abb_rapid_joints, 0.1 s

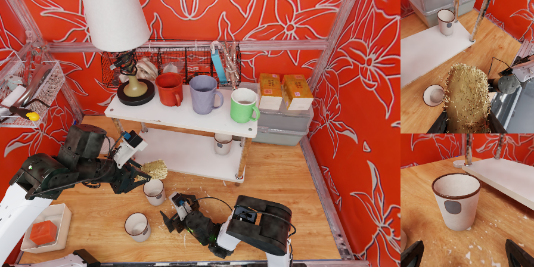R joints 67 107 25 65 22 6, 221 50 65, 69 67 -27, 70 -72 1, 92. L joints -33 66 87 -68 22 6, 200 104 327, 32 -67 -67, -78 -59 21, 41. Camera -126 -55 882, 64 0 -76, -1 -100 -1
T_ROB_R: MoveAbsJ [66.5,107.3,25.5,65.3,21.6,6.1], vmax, fine, tool0;
T_ROB_R: g_MoveTo 92.1;
T_ROB_L: MoveAbsJ [-33.1,65.7,86.5,-67.7,22.2,6.4], vmax, fine, tool0;
T_ROB_L: g_MoveTo 40.8;

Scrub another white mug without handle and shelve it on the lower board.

T_ROB_R: MoveAbsJ [65.1,109.1,27.1,67.5,16.5,4.7], vmax, fine, tool0;
T_ROB_R: g_MoveTo 92.5;
T_ROB_L: g_MoveTo 31.0;
